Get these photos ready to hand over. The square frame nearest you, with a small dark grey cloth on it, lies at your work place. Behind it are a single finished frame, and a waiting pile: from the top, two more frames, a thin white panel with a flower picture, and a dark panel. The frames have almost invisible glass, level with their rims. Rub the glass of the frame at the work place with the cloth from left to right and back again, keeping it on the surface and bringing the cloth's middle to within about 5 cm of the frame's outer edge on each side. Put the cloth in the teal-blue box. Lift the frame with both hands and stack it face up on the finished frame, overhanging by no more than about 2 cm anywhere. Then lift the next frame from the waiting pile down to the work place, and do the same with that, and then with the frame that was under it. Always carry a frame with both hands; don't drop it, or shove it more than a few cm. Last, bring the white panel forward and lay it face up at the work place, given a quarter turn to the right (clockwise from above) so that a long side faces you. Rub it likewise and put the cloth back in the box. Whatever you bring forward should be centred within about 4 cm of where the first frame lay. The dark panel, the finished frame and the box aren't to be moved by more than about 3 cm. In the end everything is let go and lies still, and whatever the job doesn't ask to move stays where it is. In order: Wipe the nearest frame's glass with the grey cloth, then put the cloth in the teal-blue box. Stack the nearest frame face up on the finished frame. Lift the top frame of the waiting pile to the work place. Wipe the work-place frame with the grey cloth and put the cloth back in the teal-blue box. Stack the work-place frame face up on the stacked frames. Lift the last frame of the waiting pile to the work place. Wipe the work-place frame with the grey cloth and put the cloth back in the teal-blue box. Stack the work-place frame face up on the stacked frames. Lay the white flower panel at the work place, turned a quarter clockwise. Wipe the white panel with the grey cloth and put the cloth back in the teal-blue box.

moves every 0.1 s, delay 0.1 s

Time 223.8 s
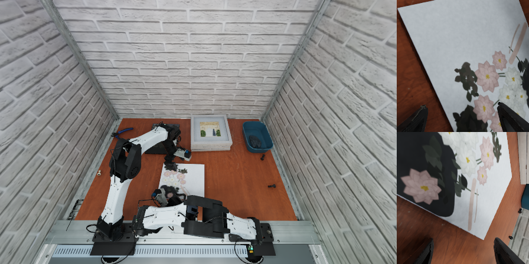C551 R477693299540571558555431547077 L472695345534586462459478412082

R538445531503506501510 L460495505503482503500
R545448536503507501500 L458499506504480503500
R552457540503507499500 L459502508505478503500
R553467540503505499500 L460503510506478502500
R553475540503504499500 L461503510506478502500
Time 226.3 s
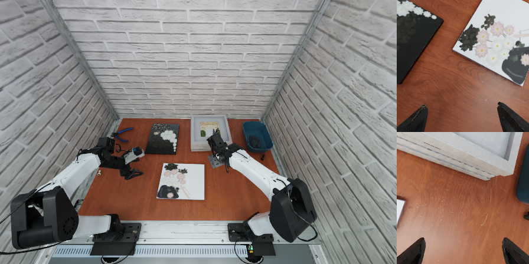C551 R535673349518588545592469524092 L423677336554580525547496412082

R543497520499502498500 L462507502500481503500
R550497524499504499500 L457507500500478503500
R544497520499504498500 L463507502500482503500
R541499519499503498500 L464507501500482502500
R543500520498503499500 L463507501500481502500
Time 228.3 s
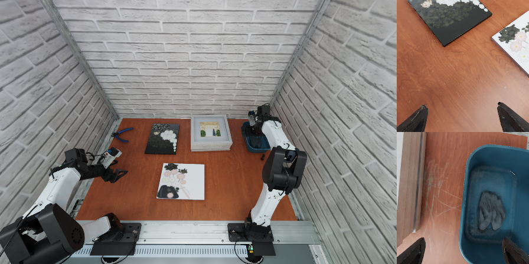C551 R581671389502589545600494508092 L401674335541576551578500438082

R538508497491504501500 L498502500
R537507500492504501500
R535509497492504500500
R535511491491505500500
R530510487492504499500 L502499500
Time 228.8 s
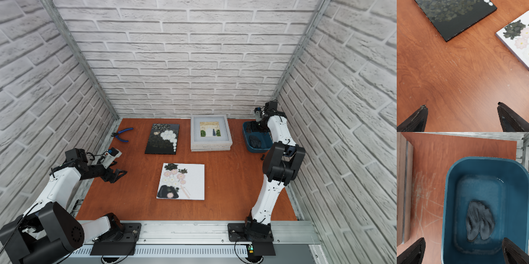C551 R589670396498590544600499505092 L400675335538578550579500439082

R528509487492504499500
R526509486492503499500
R528509489493503498500
R529510488492504498500
R529511487492504498500
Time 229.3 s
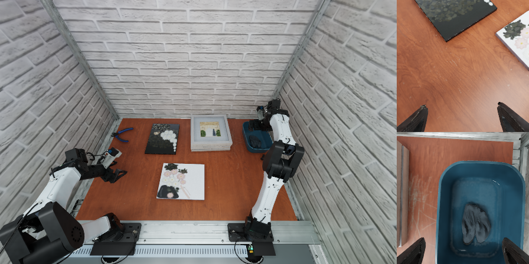C551 R592670398497590544600502504092 L400675335538578550579500439082

R529510488492504499500
R526510485492504498500
R524510483493503498500
R521511481492503497500
R521510482493503497500
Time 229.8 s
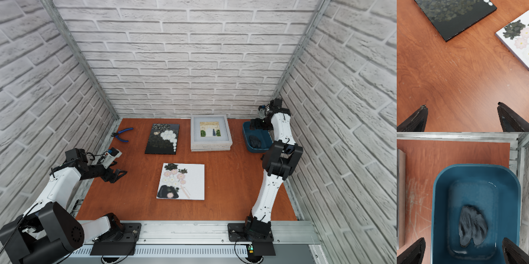C551 R595670400496590543600503503092 L400675335538578550579500439082

R521510481493503497500
R522510482493503497500
R519509483493503497500
R514507487495502497500
R506506493496501498500
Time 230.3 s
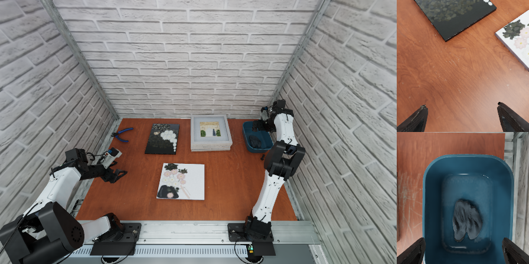C551 R599672396497592540600502501092 L400675334538578549579500439082

R501504497
hold
R499499502
R499499503
R499499503
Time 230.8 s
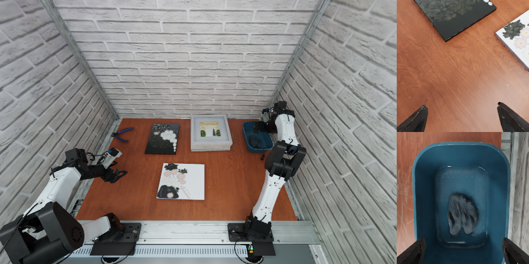C551 R601673394499593537600501500092 L400675334538578549579500439082

R499499503
R499498503
R499498503
R498498502
R498499501
hold
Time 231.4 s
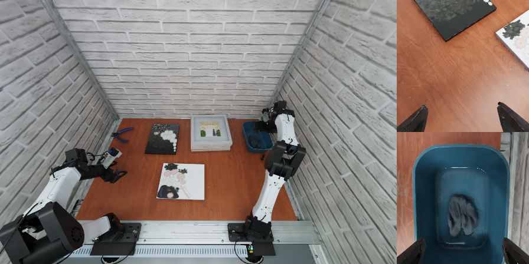C551 R601673395499593537600501500092 L400675334538578549579500439082

hold
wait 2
R501510499501503500500
R502519498501505499500
R502533498500505499500
R503528501503504498500
